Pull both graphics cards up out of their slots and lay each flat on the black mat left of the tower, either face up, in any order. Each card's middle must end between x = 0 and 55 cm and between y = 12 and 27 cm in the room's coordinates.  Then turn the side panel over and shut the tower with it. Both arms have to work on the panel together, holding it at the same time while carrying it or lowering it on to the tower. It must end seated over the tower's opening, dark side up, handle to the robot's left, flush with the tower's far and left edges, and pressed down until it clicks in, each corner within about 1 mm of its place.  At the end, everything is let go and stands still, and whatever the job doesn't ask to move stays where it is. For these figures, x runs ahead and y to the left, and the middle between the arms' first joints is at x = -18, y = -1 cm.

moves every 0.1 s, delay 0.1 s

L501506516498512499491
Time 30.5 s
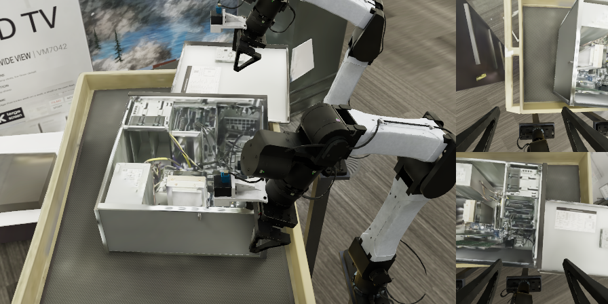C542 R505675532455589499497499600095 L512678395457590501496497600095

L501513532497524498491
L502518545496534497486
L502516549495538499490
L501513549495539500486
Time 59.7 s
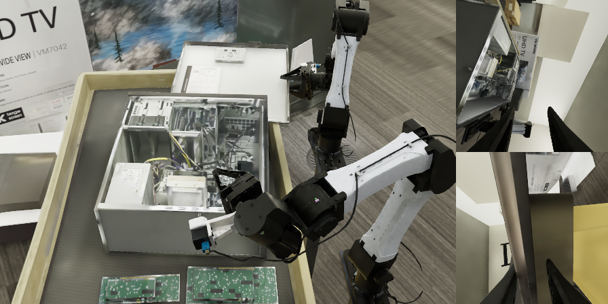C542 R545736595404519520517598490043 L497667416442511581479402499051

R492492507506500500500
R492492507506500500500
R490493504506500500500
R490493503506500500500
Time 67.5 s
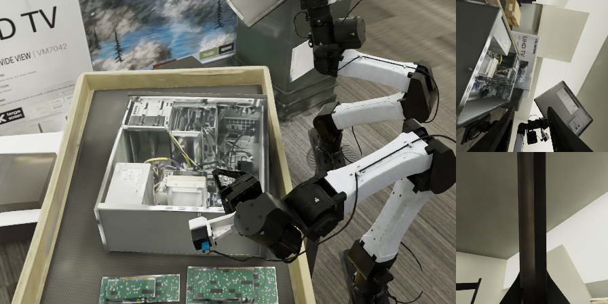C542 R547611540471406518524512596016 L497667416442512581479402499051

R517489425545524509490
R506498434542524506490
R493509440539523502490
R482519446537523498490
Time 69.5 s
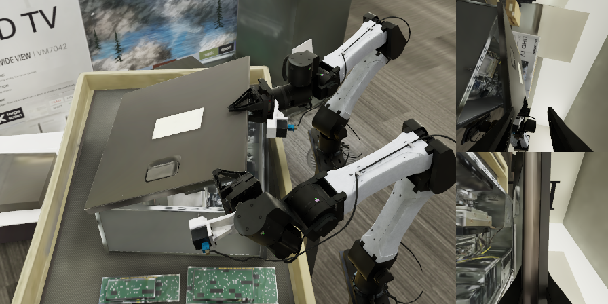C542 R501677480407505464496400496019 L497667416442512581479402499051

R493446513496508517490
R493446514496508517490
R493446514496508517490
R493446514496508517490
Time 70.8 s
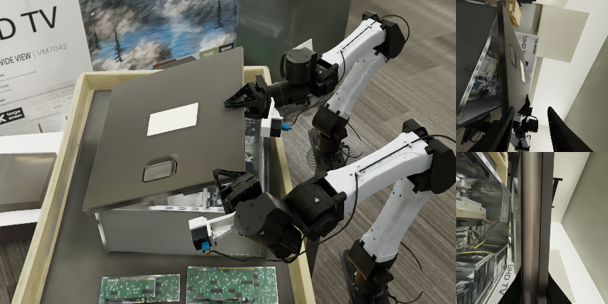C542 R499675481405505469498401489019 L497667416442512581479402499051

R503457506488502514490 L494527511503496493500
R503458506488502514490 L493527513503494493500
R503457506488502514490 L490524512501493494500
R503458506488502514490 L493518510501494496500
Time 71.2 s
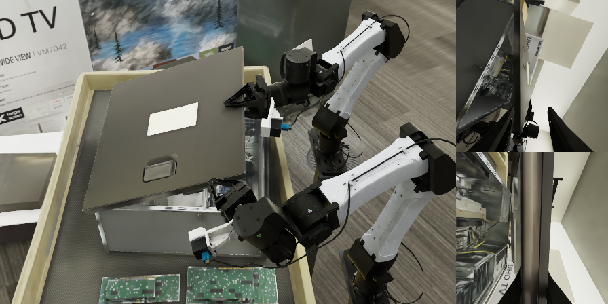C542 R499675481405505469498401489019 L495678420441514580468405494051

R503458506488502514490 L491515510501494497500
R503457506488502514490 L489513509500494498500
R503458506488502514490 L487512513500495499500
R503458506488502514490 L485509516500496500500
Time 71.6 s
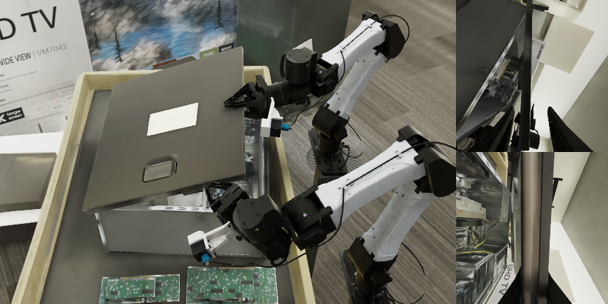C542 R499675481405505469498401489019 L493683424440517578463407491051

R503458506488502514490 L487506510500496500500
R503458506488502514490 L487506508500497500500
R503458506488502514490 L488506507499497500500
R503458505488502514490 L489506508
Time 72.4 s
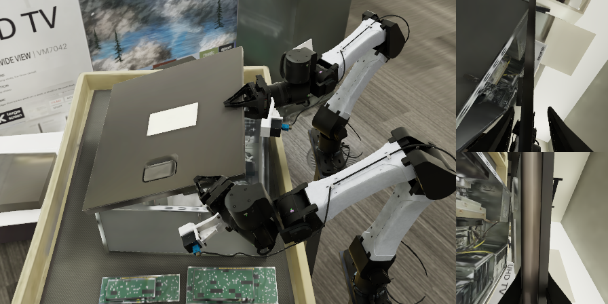C542 R499675481405505469498401489018 L487686430439518577462408491051

R503458506488502514490 L491502507
R503458505488502514490 L491502506
R503458505488502514490 L493500503
R503458505488502514490 L495498501500498503500
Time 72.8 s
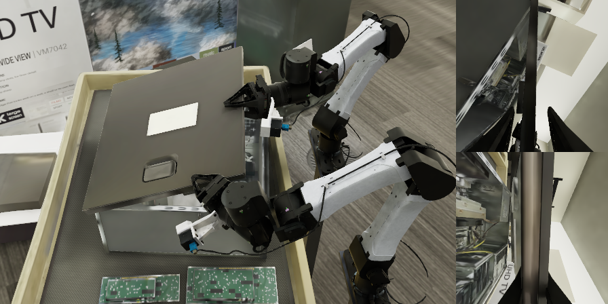C542 R499675481405505469498401489018 L486687433439518577461408491051

R503458505488502514490 L497497500500498503460
R503458506488502514490 L497498500500499503460
R503458506488502514490 L498500501499499502466
R504458505490501515490 L497497500499499503481
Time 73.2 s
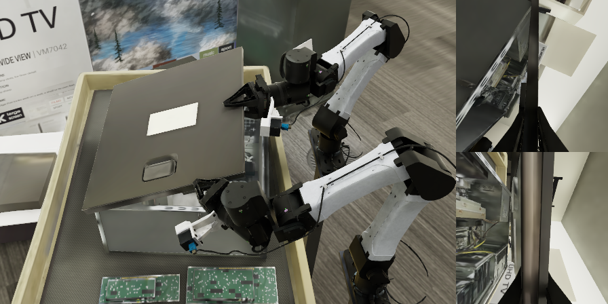C542 R498675482405505469498401490019 L485687433438518577461408490020

R504458505490501515490 L498497500499499502481
R504458505490501515490 L498497500500499502481
R504458505490501515490 L498497500
R504458504490501515490 L498497500
R504458504490501515490 L498497500
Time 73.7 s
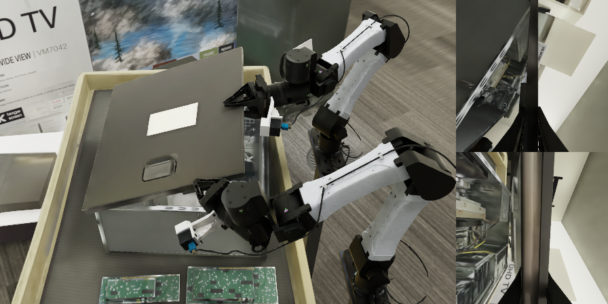C542 R498675482405505469498401490019 L485687433438518577462408491019

R504458504490501515490 L498497500
R504458504490501515490 L498497500
R504458504490501515490 L498497500
R504458504490501515490 L498497500
R504458504490501515490 L498497500
R508460504489501516490 L501497499498500503490
R512461504489502517490 L503497499497500504490
R515463504488502518490 L506496498497500504490
R519465504487502520490 L508496498496501505490
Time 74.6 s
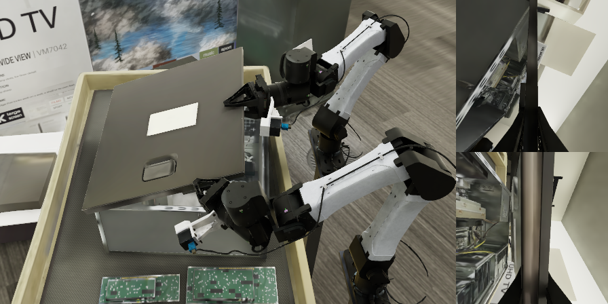C542 R498675482405505470498400490019 L485687433438517577463408491019

R521466505487502521490 L510496498496501505490
R523465506486502521490 L512494498496501505490
R521461506487501520490 L511492499497501504490
R520460507487501520490 L512491499497501504490
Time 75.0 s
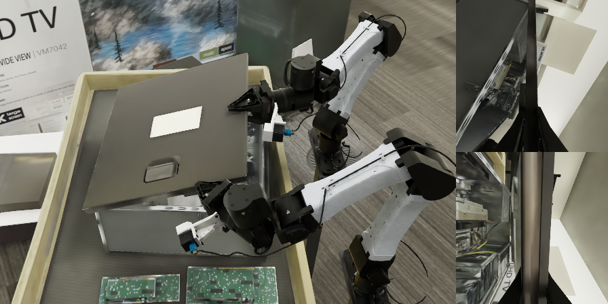C542 R501677481404502471500400492019 L486688432438518576466406495019

R520460507488501520490 L511491499498501504490
R520461507488501521490 L511491499498501504490
R521461507488501521490 L511491498498501504490
R521461507487500521490 L511491498498501504490
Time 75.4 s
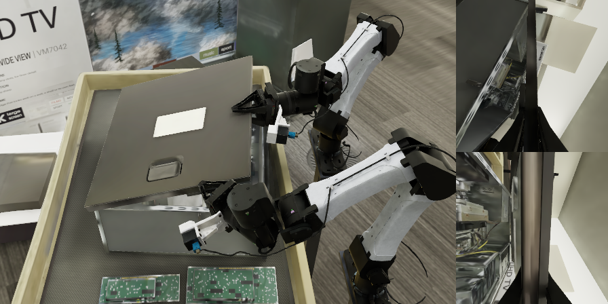C542 R503678481404499473502400494019 L488688432438518576469405497019

R521461507488500521490 L511491498498501504490
R500500500500500500490 L500500500500500500490
R500500500 L500500500
R499498500
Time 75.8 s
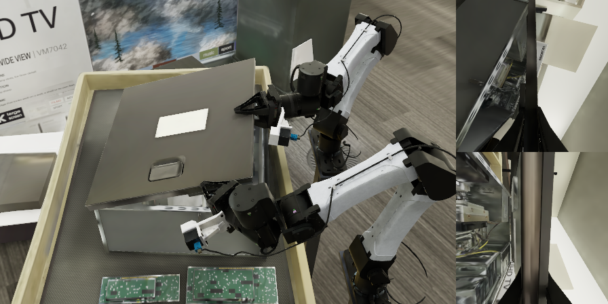C542 R504679481404498473503400495019 L489688432438518576470405498019

hold
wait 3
R502493497497498502490 L500497498
R503484494495496504490 L500493498
R504477492493495505490 L500490498499500499490
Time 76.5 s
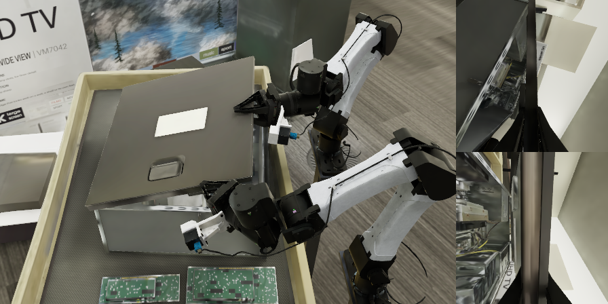C542 R504678481404499474503400494019 L489688432437518576469405497019

R505472490492494506490 L501489498
R506472490492494507490 L501489498
R508469489490492509490 L502489498
R509467489489491510490 L503489499
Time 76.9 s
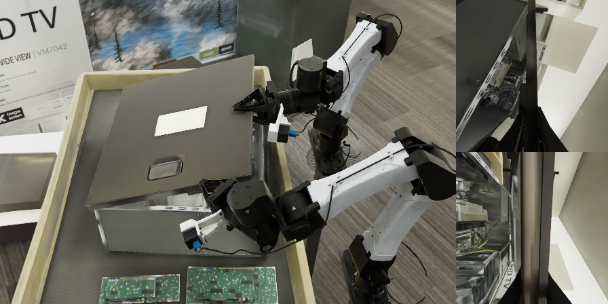C542 R504677481403500474501400494019 L488687431438519576468405498019

R510465488488491511490 L504488498
R511463488487490512490 L504488498
R512463488487490512490 L506486499498499501490
R513462489486490512490 L507484499
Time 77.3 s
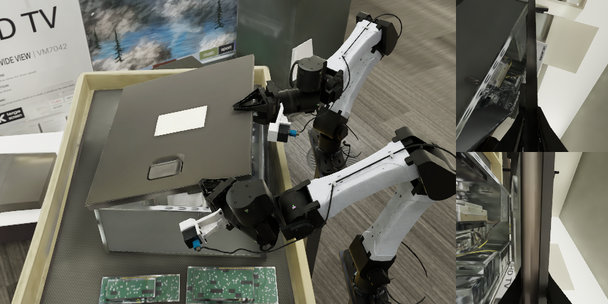C542 R504676481403500474501400495019 L488686432438520576467405498019

R514462490486489513490 L509483499497499502490
R515463490486489513490 L510483499497499502490
R514464489486489513490 L509486499498499501490
R513466489487489512490 L508490498
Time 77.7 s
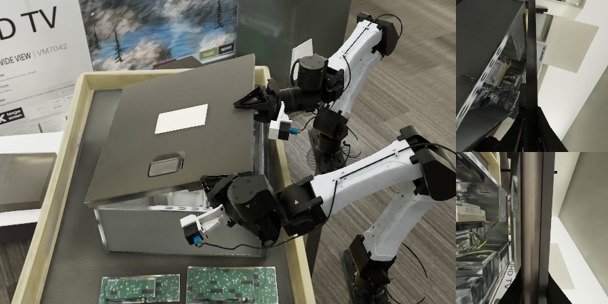C542 R504675481404499474502400497019 L489684432438520575469405500019

R513468489487490512490 L507492498
R512468489487490512490 L507492499
R512468489487490512490 L507492498
R512469489487490511490 L507493498
R511470489488490511490 L505495498
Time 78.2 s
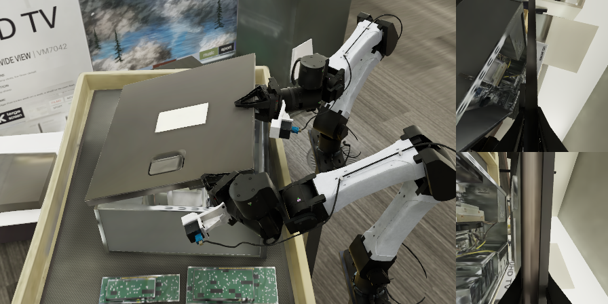C542 R505674481404498473503400498019 L490682432437520575469405500019

R509472489489491510490 L503498499
R508474489489491510490
R507474489490491509490 L501502499
R507474490490492509490 L501503499
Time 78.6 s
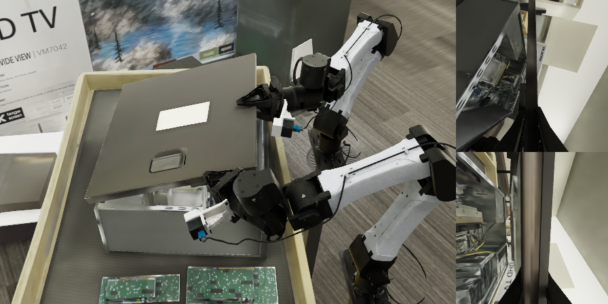C542 R506673481404496473505400499019 L491681432437521574471404502019

R507474491490492509490 L501502500
R506474491490492509490 L500503500
R506474492490493509490 L500503500
R506479494491494509490 L501507501501500499490
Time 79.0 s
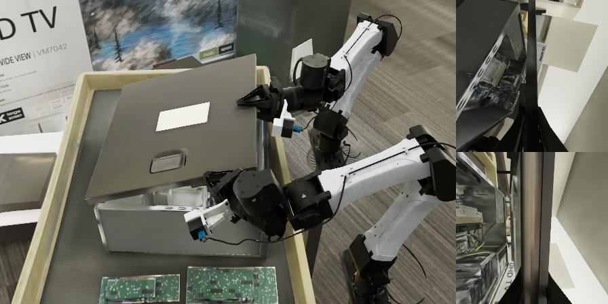C542 R506674481404496473505400499019 L491681431437521574471404502019

R505485495491496510490 L502512501
R504491499491498510490 L502518501500500500490
R504494501492500510490 L502522501
R504493501493500510490 L502522501501500500490
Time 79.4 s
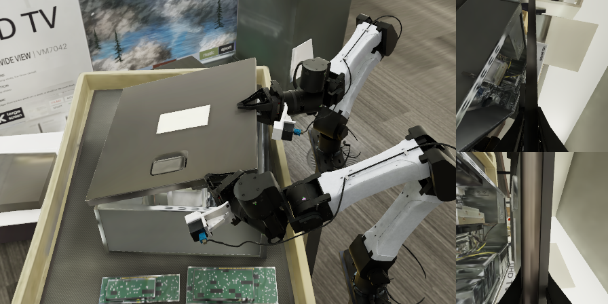C542 R506676481404495472506400500019 L491682431437521575472404502019

R504491501493500510490 L502521501
R503490501493501510490 L501521501502500501490
R503490501493501510490 L501520501
R502494501494501509490 L500519502
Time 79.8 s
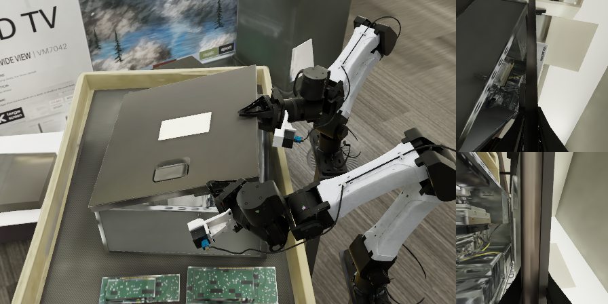C542 R507681481404494472506400501019 L492688431436520574472404502019

R502498501495501507490 L500519503
R501500501497501501490 L500515504
R500503501498501495490 L500512504
R500507502499502490490 L500511504
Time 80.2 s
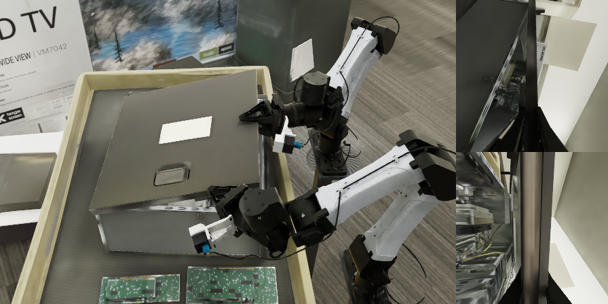C542 R507685481404492472508400500019 L493691431436519575474403502019

R500511502500502487490 L499510504
R499515501499502486490 L498509504
R498518502499503483490 L498511503
R498522502498504480490 L498511503
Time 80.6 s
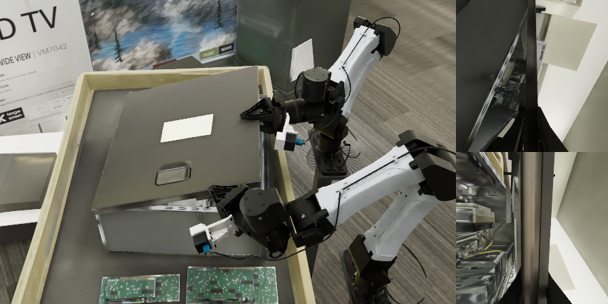C542 R508684481404496471505400497019 L493691432437518576473404500019

R498524503498504477490 L498512504
R499527503497505476490 L498513504
R500526505497505479490 L498513505
R500525507497505483490 L498513506
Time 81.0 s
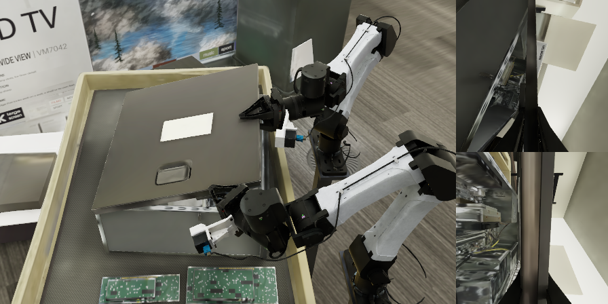C542 R508684481404507472494400497018 L493691432437517576472404499019

R500523509497505486490 L498512508
R500521510498504488490 L498511509
R500519508498504489490 L498511508
R499518505498504490490 L498510506
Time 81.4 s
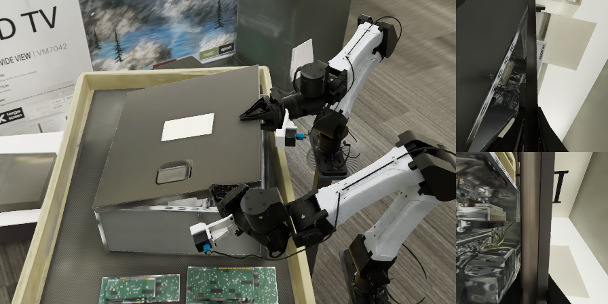C542 R508686482405511472489401498017 L493691433437517576473404500019

R499517504498504491490 L498510504
R499517505498504491490 L498510504
R499517505498504491490 L498510504
R499517504499504491490 L498510504
R499516503499503492490 L498510504
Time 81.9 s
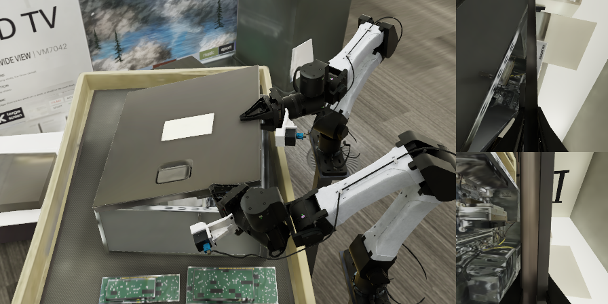C542 R508686483405512472488401498017 L493692433437517576473404500019

R499515503499503492490 L498510504
R499515503499503492490 L498510504
R499515501499501491490 L500509500499499501490
R499515498498499491490 L502508497500500503490
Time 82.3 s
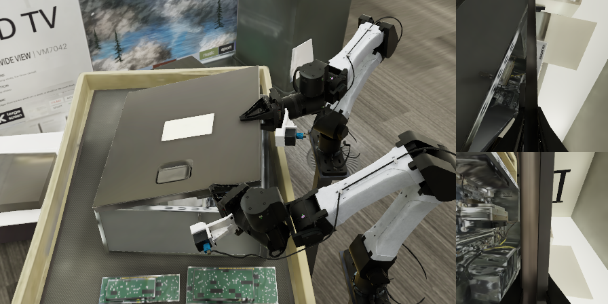C542 R508686483405514472486401499017 L493692433437517576473404500019

R499519498498499493490 L501511497500500504490
R499522498498499496490 L501515498499501505490
R499520499498500497490 L501512498499501505522
R498519500498501497490 L500509499499500504522
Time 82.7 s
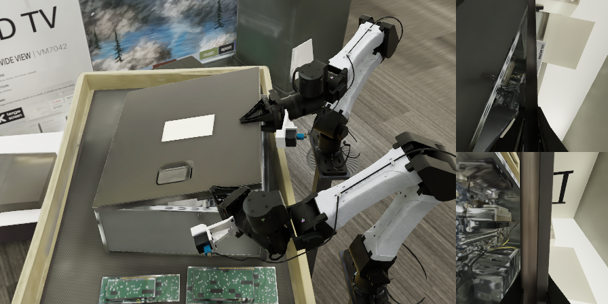C542 R509688482406516471483401498017 L494693433437515576476403499020

R498516500498501497490 L500507500499500502518
R498515500 L501504503
R498516500 L504503492499497502500
R499516499 L506503482499493502500
